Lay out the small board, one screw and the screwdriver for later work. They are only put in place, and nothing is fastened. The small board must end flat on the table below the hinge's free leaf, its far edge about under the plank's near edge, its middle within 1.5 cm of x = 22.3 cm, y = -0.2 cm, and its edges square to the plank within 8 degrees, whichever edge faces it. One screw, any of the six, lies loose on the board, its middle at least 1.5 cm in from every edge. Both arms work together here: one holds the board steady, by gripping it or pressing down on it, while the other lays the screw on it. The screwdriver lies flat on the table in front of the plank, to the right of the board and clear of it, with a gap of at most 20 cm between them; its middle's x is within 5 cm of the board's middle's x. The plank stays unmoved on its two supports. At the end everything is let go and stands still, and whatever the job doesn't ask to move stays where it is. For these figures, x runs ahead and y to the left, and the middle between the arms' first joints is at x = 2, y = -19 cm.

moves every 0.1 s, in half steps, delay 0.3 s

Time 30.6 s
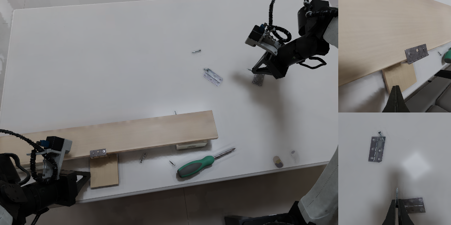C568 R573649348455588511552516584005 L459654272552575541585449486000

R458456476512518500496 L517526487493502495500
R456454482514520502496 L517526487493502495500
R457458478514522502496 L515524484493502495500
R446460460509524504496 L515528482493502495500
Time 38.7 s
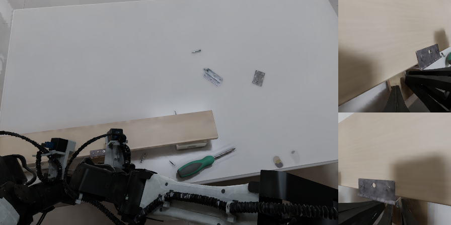C568 R467657276455582536589544511013 L460658273554573543583447485000

R538424480500500502512 L498482489496500501500
R545418477500500500512 L491462492498500500500
R555418477500500500525 L477430490498500500522
R563420477498500498518 L464398496502502500522
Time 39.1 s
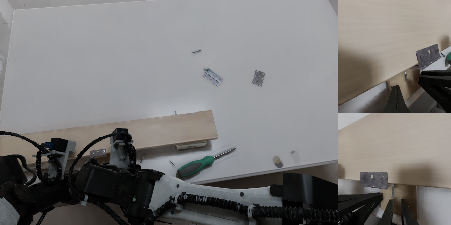C568 R472651275455582536589544511018 L460658273554573543583447485000

R569424480499500496528 L455374488504504499539
R570426482499500496518 L460366473501506496524
R551454487499500494510 L486402467497508493512
R534478490497500493500 L512440470495510491500
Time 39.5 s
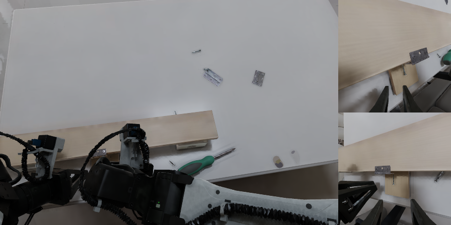C568 R479638273454581537588545511050 L453648273550574545585450487033

R518500491497500493500 L529472473494510489500
R512502492497500493500 L522480481497506491500
R507500493 L514480490499504496500
R505498495 L511480496
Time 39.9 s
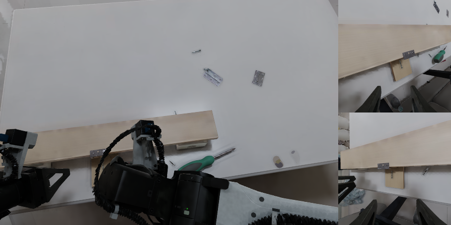C568 R485632272454581537589545511059 L449638270552574544585448487045

R503496496 L507482497
R498494498 L502484500
R496492499 L502490502
R494490499 L502494502
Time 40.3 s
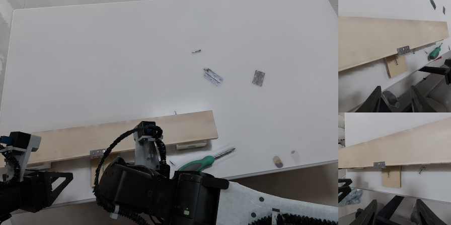C568 R486633271457583536590542511059 L450637269554573542583447486045

R494490499 L499498504
R494490499 L499498504
R492490499 L499498504
R492490499
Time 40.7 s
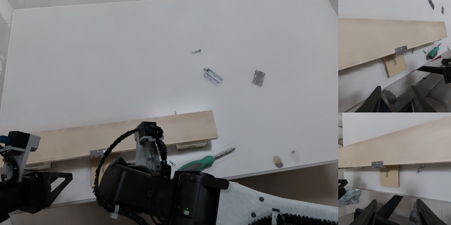C568 R487633271458583536590541511059 L451636269554573542583447486045

R494492499
R496496499
hold
hold
hold
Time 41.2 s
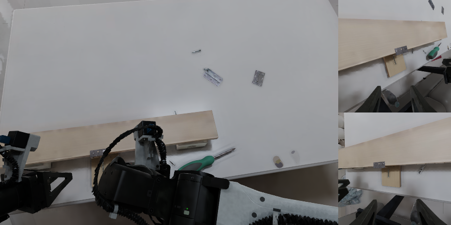C568 R486632271457583536590542511059 L450635269554573542584447486045

hold
hold
hold
hold
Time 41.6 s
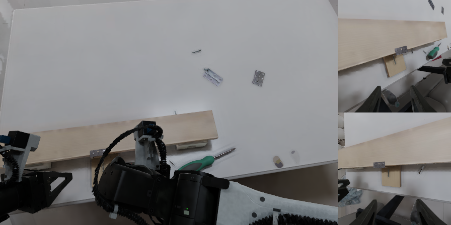C568 R486632271457583536590542510059 L451635269554573542584447486045

hold
hold
hold
hold
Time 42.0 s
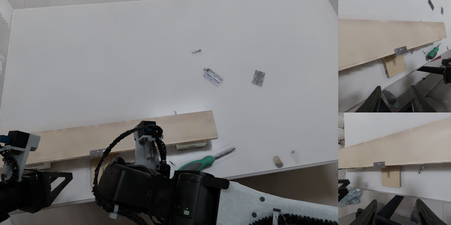C568 R486632271457583536590542511059 L451635269554573542583447486045

hold
hold
hold
hold
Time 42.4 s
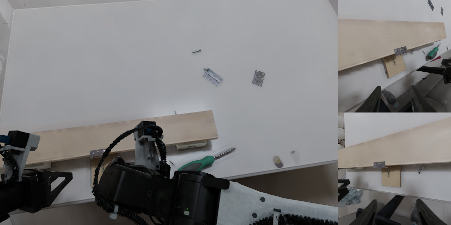C568 R486632271457583536590543511059 L451635269554573542583446486045

done
